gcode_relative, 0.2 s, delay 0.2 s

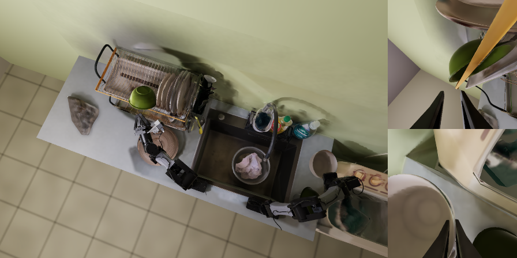R 284 -509 107, 36 -11 -93, -84 -48 -27, 12. L 226 592 330, 76 55 34, 43 -3 -90, 32. Camera -6 209 1535, 21 7 -97, 33 -94 0

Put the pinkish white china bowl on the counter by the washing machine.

T1 G91 G1 X-0.1 Y0.0 Z0.3 A0.0 B0.1 C-0.2 S0.0
T2 G91 G1 X0.0 Y0.0 Z0.0 A0.0 B0.0 C0.0 S32.1
